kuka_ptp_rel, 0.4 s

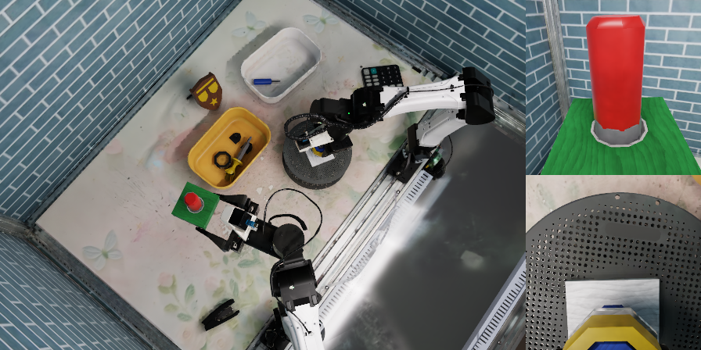R joints 37 78 58 -51 -7 -22, 220 -110 123, 17 30 -94, 87 -50 0, 50. L joints -38 49 63 -14 -52 -2, 276 254 436, 97 24 0, 24 -97 2, 72. Camera 72 344 1417, 17 -21 -96, -79 -62 0

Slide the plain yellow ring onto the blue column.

R: PTP_REL {A1 0.00, A2 0.29, A3 0.13, A4 -0.37, A5 0.01, A6 0.00}
R: GRIP(62.1)
L: GRIP(31.0)
